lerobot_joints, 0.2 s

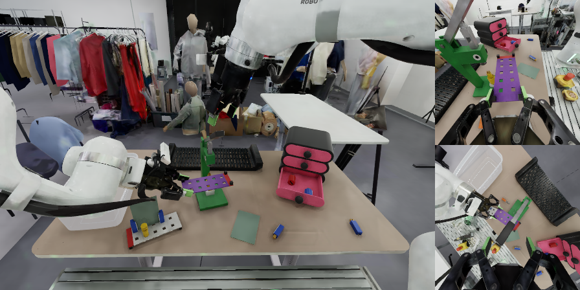R joints 72 -14 -26 -107 -1 112 -5, 411 -15 365, 14 27 -95, 78 -62 -6, 84. L joints -58 -18 29 -155 -101 148 137, 388 87 133, 25 -85 -47, -96 -28 0, 71. Camera -118 11 589, 86 -3 -50, -2 -100 2
{"right_j1.pos": 71.8, "right_j2.pos": -13.6, "right_j3.pos": -26.4, "right_j4.pos": -107.4, "right_j5.pos": -1.2, "right_j6.pos": 112.5, "right_j7.pos": -5.1, "right_grip.pos": 100, "left_j1.pos": -57.7, "left_j2.pos": -18.4, "left_j3.pos": 28.6, "left_j4.pos": -155.0, "left_j5.pos": -101.2, "left_j6.pos": 147.8, "left_j7.pos": 137.1, "left_grip.pos": 84}

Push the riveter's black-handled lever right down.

{"right_j1.pos": 71.7, "right_j2.pos": -10.6, "right_j3.pos": -25.7, "right_j4.pos": -104.4, "right_j5.pos": -2.3, "right_j6.pos": 111.4, "right_j7.pos": -2.0, "right_grip.pos": 100, "left_j1.pos": -57.7, "left_j2.pos": -18.4, "left_j3.pos": 28.6, "left_j4.pos": -154.9, "left_j5.pos": -101.2, "left_j6.pos": 147.8, "left_j7.pos": 137.1, "left_grip.pos": 37}
